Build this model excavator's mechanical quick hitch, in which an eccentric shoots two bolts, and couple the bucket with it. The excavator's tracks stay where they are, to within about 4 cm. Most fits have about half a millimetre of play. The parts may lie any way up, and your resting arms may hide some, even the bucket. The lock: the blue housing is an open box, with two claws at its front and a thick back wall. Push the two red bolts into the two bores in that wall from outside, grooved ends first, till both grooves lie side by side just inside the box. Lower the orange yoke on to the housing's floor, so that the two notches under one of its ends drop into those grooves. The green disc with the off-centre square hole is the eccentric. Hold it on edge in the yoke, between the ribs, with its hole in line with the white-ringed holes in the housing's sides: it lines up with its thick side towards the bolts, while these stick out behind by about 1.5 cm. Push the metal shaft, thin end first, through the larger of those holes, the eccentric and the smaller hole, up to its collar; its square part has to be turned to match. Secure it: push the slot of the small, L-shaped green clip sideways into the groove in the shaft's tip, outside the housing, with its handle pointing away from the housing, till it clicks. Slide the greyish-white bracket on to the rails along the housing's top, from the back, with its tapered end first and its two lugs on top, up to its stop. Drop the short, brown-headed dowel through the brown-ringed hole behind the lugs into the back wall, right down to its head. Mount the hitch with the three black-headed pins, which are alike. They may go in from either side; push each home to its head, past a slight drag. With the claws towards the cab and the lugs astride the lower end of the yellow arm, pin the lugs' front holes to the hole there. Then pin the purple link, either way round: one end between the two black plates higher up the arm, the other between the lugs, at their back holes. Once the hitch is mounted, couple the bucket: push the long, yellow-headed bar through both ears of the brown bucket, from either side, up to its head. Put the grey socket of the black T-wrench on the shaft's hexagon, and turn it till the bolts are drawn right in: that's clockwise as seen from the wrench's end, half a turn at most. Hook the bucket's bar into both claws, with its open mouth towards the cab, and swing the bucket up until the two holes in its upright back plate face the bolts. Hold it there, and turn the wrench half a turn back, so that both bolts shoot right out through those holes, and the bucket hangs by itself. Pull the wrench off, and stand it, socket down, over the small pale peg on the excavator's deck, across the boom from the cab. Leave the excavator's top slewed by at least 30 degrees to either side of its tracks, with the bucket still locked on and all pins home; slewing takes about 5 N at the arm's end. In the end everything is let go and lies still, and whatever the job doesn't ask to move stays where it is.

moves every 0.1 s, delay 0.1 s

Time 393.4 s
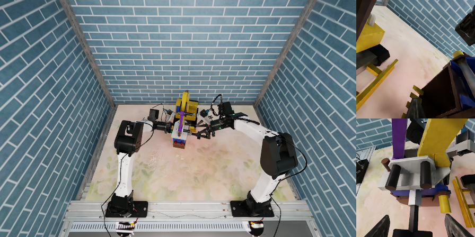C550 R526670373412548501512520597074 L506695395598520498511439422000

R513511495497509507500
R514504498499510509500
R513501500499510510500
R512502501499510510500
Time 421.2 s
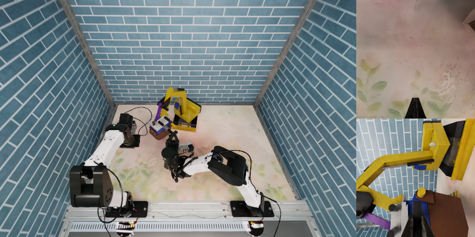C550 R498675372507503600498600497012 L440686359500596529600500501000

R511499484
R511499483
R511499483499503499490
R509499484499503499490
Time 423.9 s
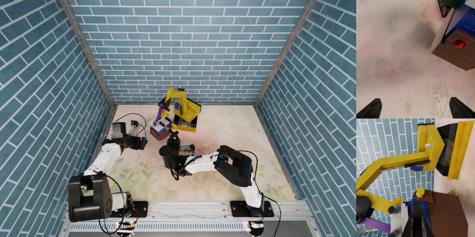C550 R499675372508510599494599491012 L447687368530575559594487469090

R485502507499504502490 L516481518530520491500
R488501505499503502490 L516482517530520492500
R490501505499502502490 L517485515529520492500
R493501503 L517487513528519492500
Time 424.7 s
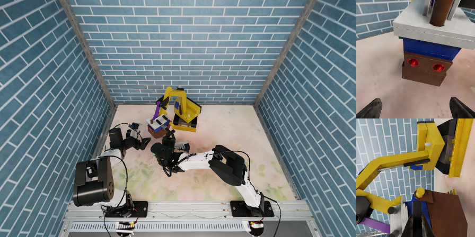C550 R494675374514510599494599490012 L454686377560539570578490438090

R496502502 L510492503518513494500
R497501502 L508491500514510496500
R497501501 L506492498512508496500
R498501501 L506494498510507496500
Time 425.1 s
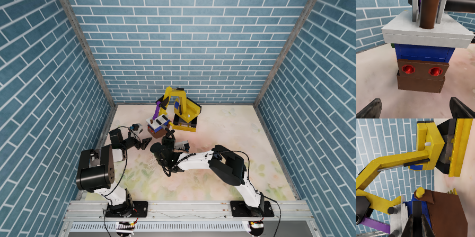C550 R494675374514510598493599491012 L456686380568527568571496430090

L505498497508507496500
L505500497507507496500
L504499496506505496500
L503498496505504497500
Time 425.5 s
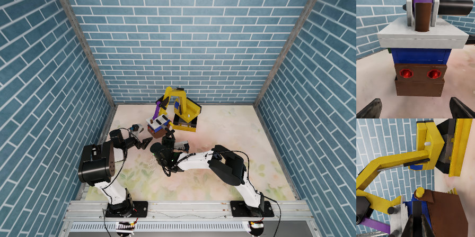C550 R494675374514510598493599491012 L457687381572520566568498426090

L502497495504503498500
L502497494503503498500
L502499494501502498500
L501501494
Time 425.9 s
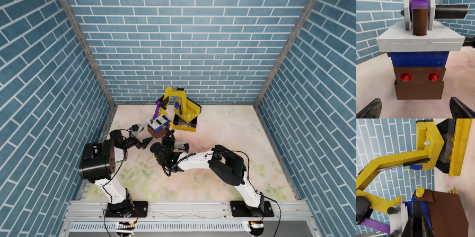C550 R493675375514511598492599490012 L457686381574517565566500425090

L501501494
L501502494
L501501496
L500501498
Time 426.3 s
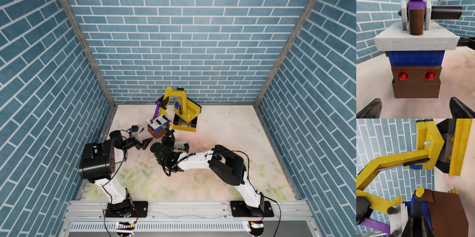C550 R493675375514511599492599490012 L458686380575516565566499424090

hold
hold
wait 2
L505501504501500501492
L509501509501499501492
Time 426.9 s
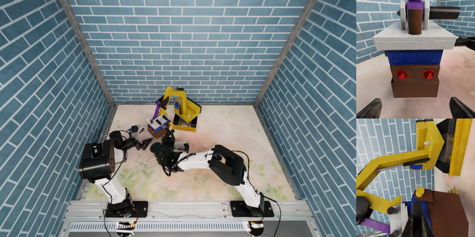C550 R493675375514511599492599490012 L458686380575516564565499424088

L515502514
L518501519
L517498521503498501484
L513496521504498501484
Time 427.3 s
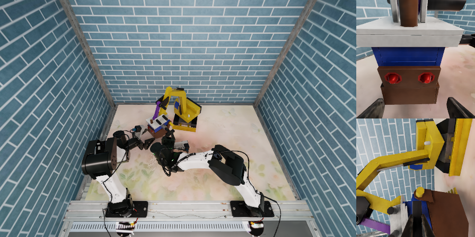C550 R493675375514511599492599490012 L462689382575517563565497424079

L510495516504498501491
L510494511
L510494510
L510494510
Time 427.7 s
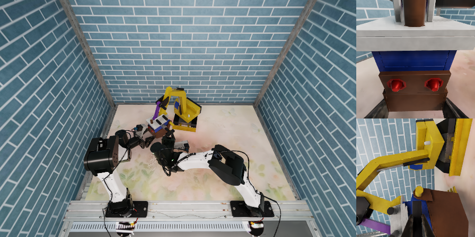C550 R493675375513511599492599490012 L462689384575516564565499424069

R501500499 L510494510
R501500498 L510494510
R503500496 L510494510
R505500494 L510494510
R508500491 L510494510
R510499489 L510494510
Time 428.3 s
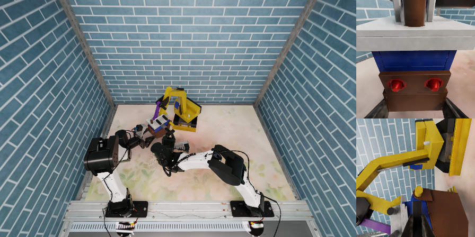C550 R494676375513510599490599491012 L462689384575516565565499424069

R511497487 L510494510
R512497486 L510494510
R510497488 L510494510
R509498489 L510494510
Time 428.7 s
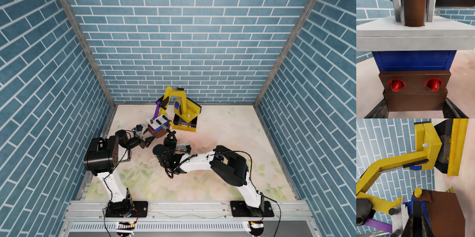C550 R496676373512510599489599491012 L462689384575516565565499424069

R509497489 L510494510
R510497488500501497490 L510494510
R509497488500501497490 L510494510
R509494491 L510494510
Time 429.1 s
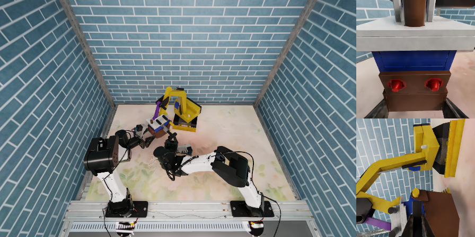C550 R497678370511511599491599490012 L462689384575516565565499424069

R512488495501503500490 L510494510
R513485498502504501490 L510494510
R512483499502504502490 L510494510
R510482500502504503490 L510494510
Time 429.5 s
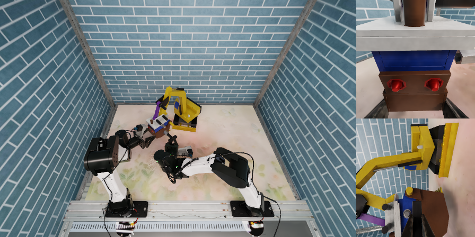C550 R497680368510512599495599488012 L462689384575516565565499424069

R509482500503504503490 L510494510
R509482500503504503490 L510494510
R509482500503504503490 L510494510
R509483500503504503490 L510494510
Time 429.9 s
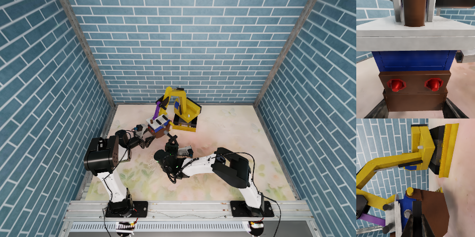C550 R498679368510512599495599488012 L462689384575516565565499424069

R508488500502504502490 L510494510
R506495500501503500490 L510494510
R504501501 L510494510
R503503501 L510494510
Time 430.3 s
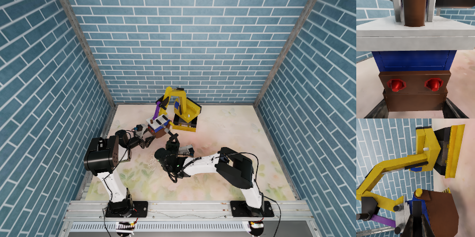C550 R499674367512511599491599490012 L462689384575516565565499424069

R502503501 L510494510
R501503501 L510494510
R501503501 L510494510
R500502501 L510494510
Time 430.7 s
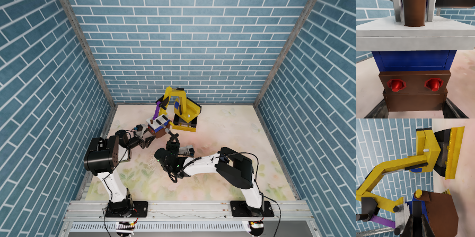C550 R499675367512511599492599490012 L462689384575516565565499424069

R500502501 L510494510
L510494510
L510494510
L510494510
L510494510
L510494510
L510494510
L510494510
L510494510
R500497498503500499490 L507495507501500500500
R502493496505500497490 L505496504
R504495495505499492490 L502498501
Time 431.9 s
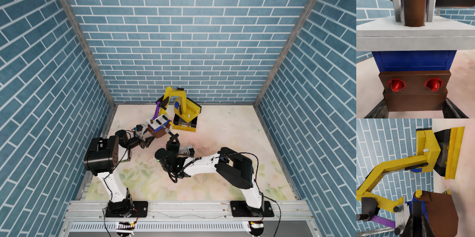C550 R500675367512510599492599491012 L462689384575516565565499424069

R505497494503498487490 L499499499
R505496496499495482490 L498500498500500500521
R505495499495493478490 L498500498500500500521
R504487502491490477490 L499500498500501500513
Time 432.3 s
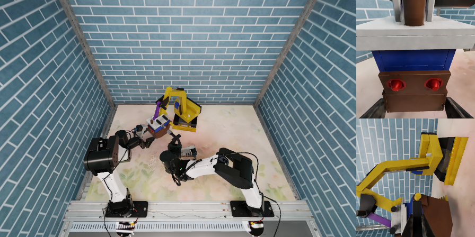C550 R502676366512507599506600492012 L462689383575516564565499424083

R504477506489488477490 L498499498
R505473508488487476490 L496499496
R506475512487487474490 L495498493
R505479514486486472490 L489496487499501500500
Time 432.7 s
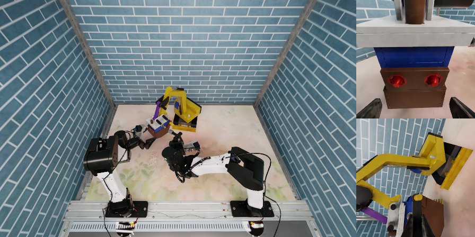C550 R505670367505514599527595485012 L461690383575516564565498424089

R503478515486485472490 L485492482
R504477518486484473490 L481486479
R505476520486484473490 L480484478502502502500
R505478523487484474490 L485487482502502502500
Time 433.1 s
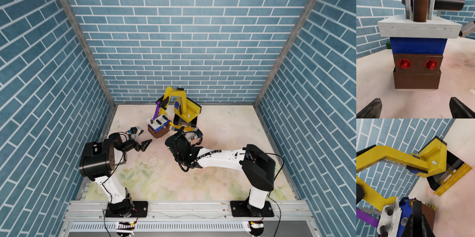C550 R508664373500527596552582477012 L455688378574516565567496426089

R505480525487484474490 L490491486502502502500
R506485528487484474490 L498496490501503501500
R507486530487483474490 L501497494
R507493533487484474490 L502496496
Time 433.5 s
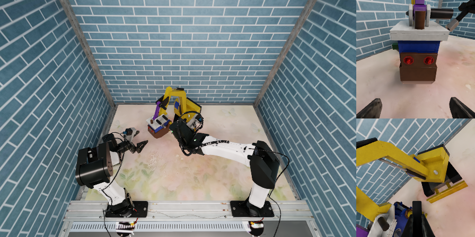C550 R511658383498539592572565474012 L451686375574516565566497425089

R506502535486484473490 L502496497
R505513537485484473490 L501495498
R506520537485484473490 L501495499
R503516525489486480490 L501495499
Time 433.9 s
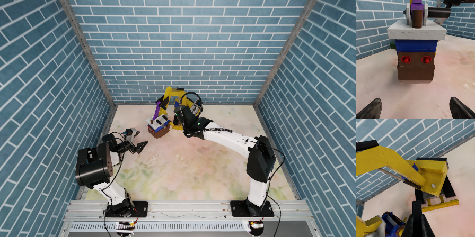C550 R516656396499549587587544476012 L451686374575516564566497425089

R503514525490487482490 L500497499
R502512529491488483490
R499508528493490486490
R503513532492491486490
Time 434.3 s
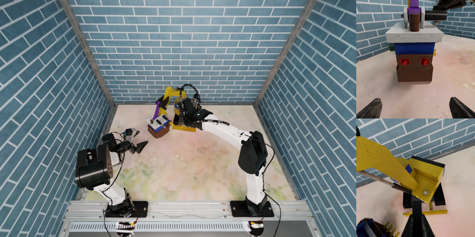C550 R518659405501558582595525481012 L452685374575516564565499424089

R506516531492491485490
R504513531493491487490
R503514526494492489490
R501512521495493491490
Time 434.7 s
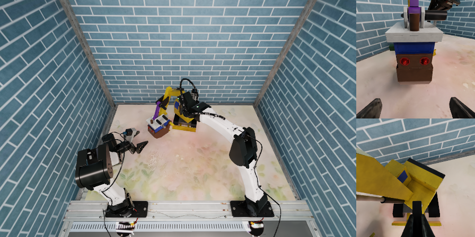C550 R521663415505563578598511485012 L452685374575516564565499424089

R498510518496494493490
R498508516497495495490
R498506512498496497490
R498507509499497498490
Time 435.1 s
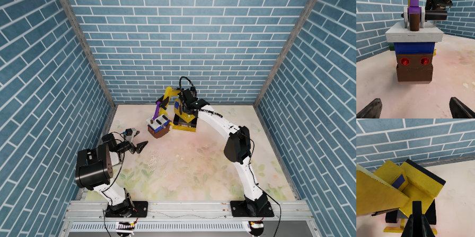C550 R522666420507565576599504488012 L451685374575516564565499424089

R498507509500497499490
R496508510
R496508510
R496509509
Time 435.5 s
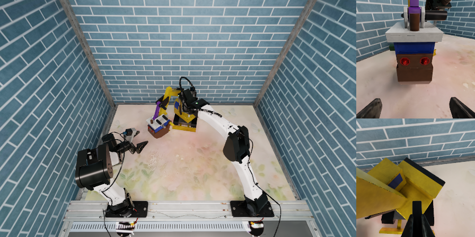C550 R523668421508566575599501489012 L451685374575516564565499424089

R495509508
R495508507
R495506506
R495504506
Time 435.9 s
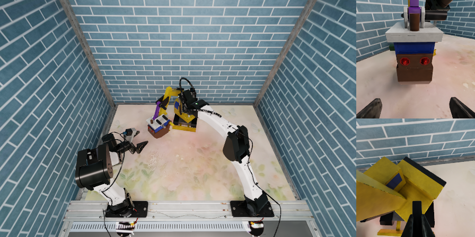C550 R523669422508566575599500489012 L451685374575516564565499424089

R496504506
R496504505
R496504505
R497504505
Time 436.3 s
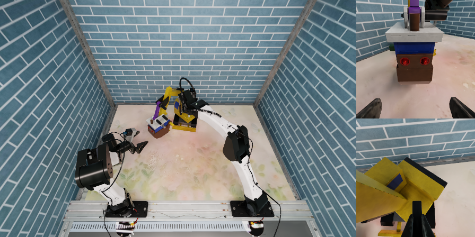C550 R522669422507565575599501490012 L451685374575516564565499424089

R497503504
R498504502
R499503501
hold
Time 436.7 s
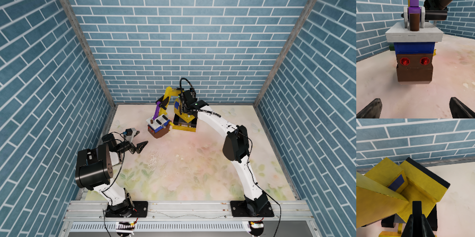C550 R522670423506565576600502491012 L451685374575516564565499424089

R500498500
R500498500
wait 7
R500499500
R500500499
R499501499
R499502499
R499503499
R498503498
R498505498
R498507499
R499509499
R500511499
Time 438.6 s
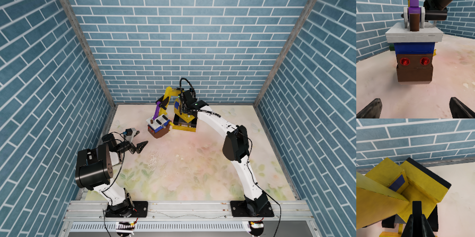C550 R521671424505565576600502491012 L451685374575516564565499424089

R500513498
R500512498
R499508498
R499505499
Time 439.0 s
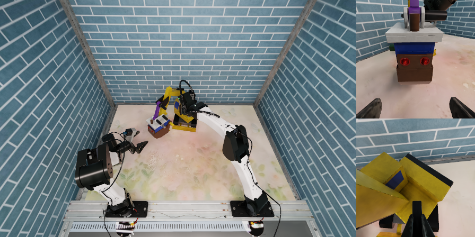C550 R521674423506566575600502491012 L451685374575516564565499424089

R499502499
hold
hold
hold
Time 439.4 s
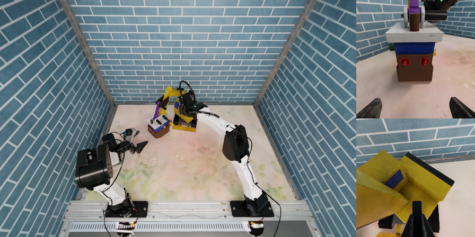C550 R521675424506566575600502491012 L451685374575516564565499424089

hold
hold
R501496499
R501494500
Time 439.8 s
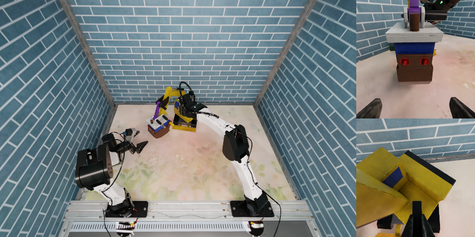C550 R521677423506566575600501491012 L451685374575516564565499424089

R502494499
R502494499
R502495499
R501495499
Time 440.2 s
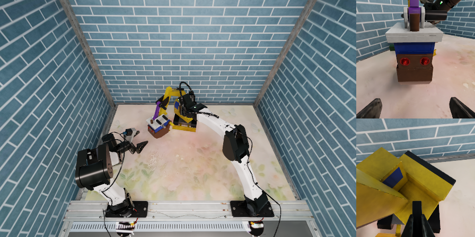C550 R521677424506566575600502491012 L451685374575516564565499424089

R501495499
R502496500
R502498501
R502498501500500500530
R501499500500500500530
R500499499500500500523
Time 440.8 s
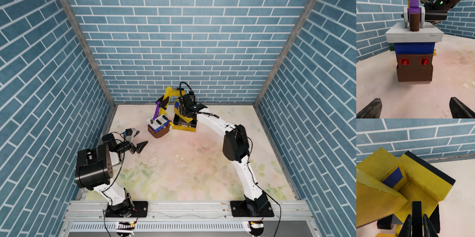C550 R521677423506566575600502491029 L451685374575516564565499424089

R499499499
R498496494
R498493490
R498486482
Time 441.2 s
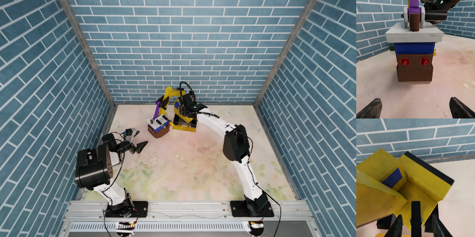C550 R522676423506565575600501490040 L451685374575516564565499424089

R496481475
R494478469
R493478466498500499500
R494481468
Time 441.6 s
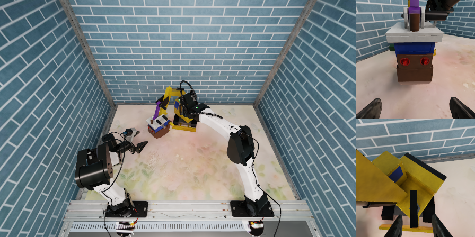C550 R522669417506564576599503490040 L451685374575516564565499424089

R496485469497500498500
R498492475497500498500
R498496480497500498500
R499502488497500498500
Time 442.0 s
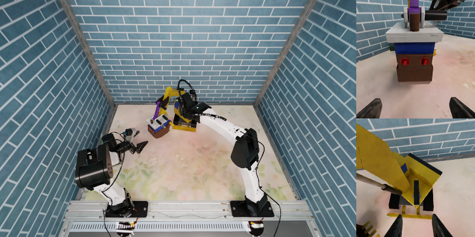C550 R520661409505564577599503490040 L451685374575516564565499424089

R499507492497500498500
R498508495497499498500
R498507495
R497506496
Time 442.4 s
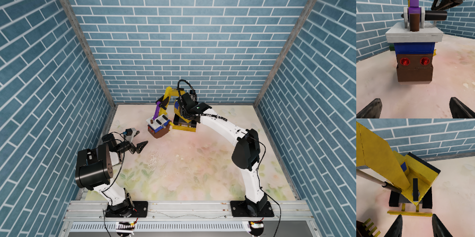C550 R520660407506564576599503490040 L451685374575516564565499424089

R498506496
R497506496
R497505497
R498504498
